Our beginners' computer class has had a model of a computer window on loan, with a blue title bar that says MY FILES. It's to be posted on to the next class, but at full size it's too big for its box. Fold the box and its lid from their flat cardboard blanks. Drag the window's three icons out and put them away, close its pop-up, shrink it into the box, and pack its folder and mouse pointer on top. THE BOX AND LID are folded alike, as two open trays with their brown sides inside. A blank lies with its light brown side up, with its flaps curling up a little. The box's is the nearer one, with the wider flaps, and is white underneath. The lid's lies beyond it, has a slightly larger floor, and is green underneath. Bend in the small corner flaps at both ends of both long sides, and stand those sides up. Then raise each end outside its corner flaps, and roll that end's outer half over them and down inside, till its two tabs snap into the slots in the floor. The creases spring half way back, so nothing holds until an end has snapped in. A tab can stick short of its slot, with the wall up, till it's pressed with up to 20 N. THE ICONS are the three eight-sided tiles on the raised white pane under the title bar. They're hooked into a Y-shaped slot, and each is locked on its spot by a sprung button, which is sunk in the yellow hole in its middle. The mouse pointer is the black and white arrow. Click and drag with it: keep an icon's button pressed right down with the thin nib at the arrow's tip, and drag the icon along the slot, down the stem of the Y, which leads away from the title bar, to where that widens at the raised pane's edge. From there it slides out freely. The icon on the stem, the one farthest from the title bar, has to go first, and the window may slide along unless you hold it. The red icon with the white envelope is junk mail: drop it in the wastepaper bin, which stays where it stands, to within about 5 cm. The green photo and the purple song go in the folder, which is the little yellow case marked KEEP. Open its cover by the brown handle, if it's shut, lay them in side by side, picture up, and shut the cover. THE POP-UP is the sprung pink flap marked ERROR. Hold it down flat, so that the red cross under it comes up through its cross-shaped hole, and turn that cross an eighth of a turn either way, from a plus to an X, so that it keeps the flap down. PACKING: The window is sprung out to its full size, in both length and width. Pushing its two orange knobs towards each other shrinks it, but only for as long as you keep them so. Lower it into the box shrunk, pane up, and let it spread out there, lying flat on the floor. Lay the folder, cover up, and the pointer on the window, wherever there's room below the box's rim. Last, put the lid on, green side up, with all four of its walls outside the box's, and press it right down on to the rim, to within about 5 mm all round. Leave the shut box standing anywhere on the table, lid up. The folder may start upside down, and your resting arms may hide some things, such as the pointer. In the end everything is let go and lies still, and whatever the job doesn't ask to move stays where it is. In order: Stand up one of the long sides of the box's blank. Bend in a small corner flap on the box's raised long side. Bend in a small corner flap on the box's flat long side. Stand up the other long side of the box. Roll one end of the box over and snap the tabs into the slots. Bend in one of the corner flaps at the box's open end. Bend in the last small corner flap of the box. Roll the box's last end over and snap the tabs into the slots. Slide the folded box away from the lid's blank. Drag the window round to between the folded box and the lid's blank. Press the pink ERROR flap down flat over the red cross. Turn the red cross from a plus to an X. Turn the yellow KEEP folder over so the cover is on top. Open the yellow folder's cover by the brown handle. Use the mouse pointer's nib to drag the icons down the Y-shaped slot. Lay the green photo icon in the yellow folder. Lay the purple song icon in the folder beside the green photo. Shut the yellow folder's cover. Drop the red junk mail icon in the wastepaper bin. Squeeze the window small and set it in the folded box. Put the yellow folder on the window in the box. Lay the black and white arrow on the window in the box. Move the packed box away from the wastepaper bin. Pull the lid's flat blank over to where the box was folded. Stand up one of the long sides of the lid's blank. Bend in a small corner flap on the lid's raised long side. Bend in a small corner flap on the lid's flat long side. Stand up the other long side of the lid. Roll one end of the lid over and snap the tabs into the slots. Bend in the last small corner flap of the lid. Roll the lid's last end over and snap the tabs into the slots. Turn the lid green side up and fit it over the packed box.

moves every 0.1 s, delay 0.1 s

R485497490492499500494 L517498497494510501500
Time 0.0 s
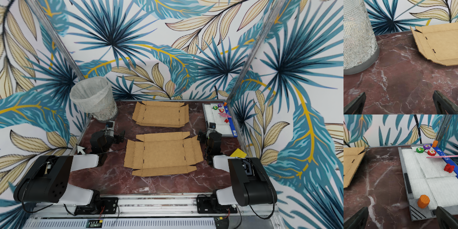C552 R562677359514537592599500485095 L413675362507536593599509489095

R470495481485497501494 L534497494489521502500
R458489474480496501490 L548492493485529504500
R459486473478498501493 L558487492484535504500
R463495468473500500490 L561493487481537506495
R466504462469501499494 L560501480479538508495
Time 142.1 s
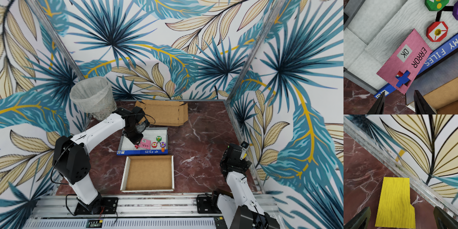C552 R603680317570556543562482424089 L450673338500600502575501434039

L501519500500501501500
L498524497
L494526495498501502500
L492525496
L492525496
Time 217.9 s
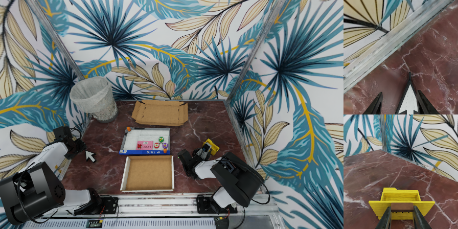C552 R560681329571516568570499428030 L360683329464589529563501578046

R502502496
R502502496
R502502496
R502502496
R502502496
R502502496
R502502496
R502502496
R502502496
R502502496
R502502496501500501514
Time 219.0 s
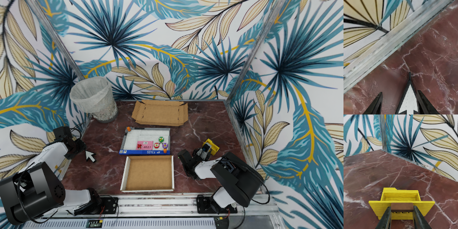C552 R560681329571516569570499428030 L360683329464589529563501578046

R502502496
R502501497
R501499498503500502492
R501499498503500502495
R501498499503500502494
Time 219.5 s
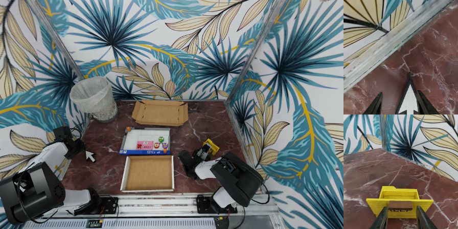C552 R560682329571517568570497428038 L360683329464589529563501578046

R500498499503500502500
R500497499504500502500
R500497499504500502500
R500497499503500502500
R500497500503500501500
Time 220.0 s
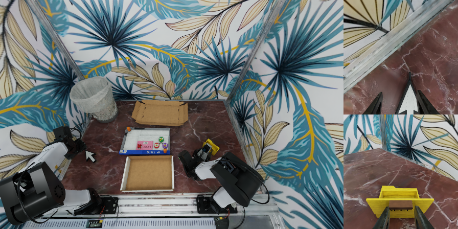C552 R560682329571517569570498429034 L360683329464589529563501578046

R500497500503500501512
R500497500503500501512
R500497499503501502507
R500497499503501502500
R500497499504501502500
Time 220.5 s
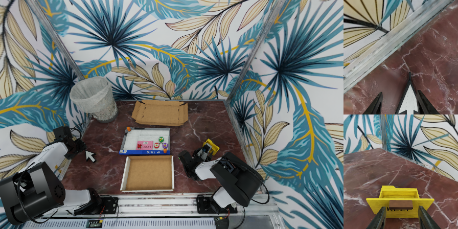C552 R561682328571517569570496429045 L360683329464589529563501578046

R499495501505500502500
R497494504499500509500
R497493505492499515500
R496492505486499521500
R498494502483500524500
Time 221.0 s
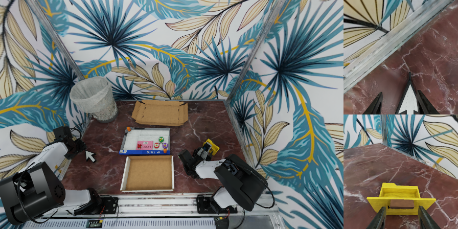C552 R560681329569526568571497430045 L360683329464589529563501578046

R500502497483499518500
R500506494485499513500
R499505494491499508500
R498500498497500506500
R497494502502501506495
